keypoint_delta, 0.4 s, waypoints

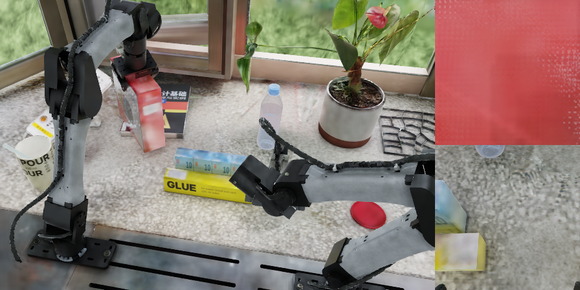R 152 727 624, 15 65 74, 98 -2 -17, 92. L -221 643 933, -15 96 25, 86 0 52, 67. Camera 833, 1 68 73, 100 -2 0

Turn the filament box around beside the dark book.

R500500500495501500504500499 L488462430421489512503496485
